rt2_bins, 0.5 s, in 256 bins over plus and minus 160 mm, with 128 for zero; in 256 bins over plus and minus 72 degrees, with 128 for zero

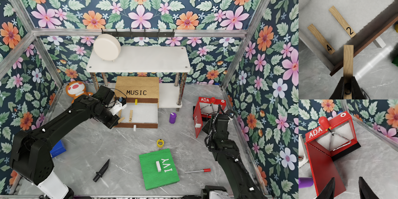R 319 -370 159, 75 -30 -59, -54 -79 -28, 39. L 336 119 151, 24 -27 -93, -68 -74 4, 14. Camera -130 -44 883, 64 -1 -76, 0 -100 1

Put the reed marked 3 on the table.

0 65 148 114 160 162 105 148 108 148 85 130 119 75 231
